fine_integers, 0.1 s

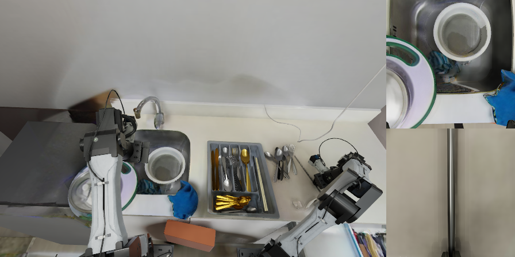R 320 -534 14, 17 6 -98, 31 -95 -1, 5. L 274 277 293, 43 -1 -90, 0 -100 1, 92. Camera -69 72 877, 63 0 -78, 3 -100 3
32026,-53399,1388,-30550,-4878,-2848,464,27373,27663,29314,30539,0,6889,9220

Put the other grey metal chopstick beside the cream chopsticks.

32784,-54176,4999,-31130,-5056,-3642,0,27374,27663,29316,30535,-2,6916,9220
